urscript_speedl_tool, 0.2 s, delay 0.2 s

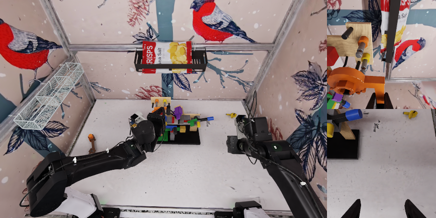R 294 589 360, 2 80 60, 100 0 -3, 56. L -16 497 475, 29 -2 96, -4 -100 -1, 10. Camera 802, -1 72 70, 100 2 0

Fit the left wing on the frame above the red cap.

speedl(in_tool([0.000, 0.000, 0.000, 0.00, 0.00, 0.00]), a=5) # right
rq_move(97) # right
speedl(in_tool([0.008, 0.002, 0.019, -0.01, 0.02, -0.01]), a=5) # left
rq_move(255) # left
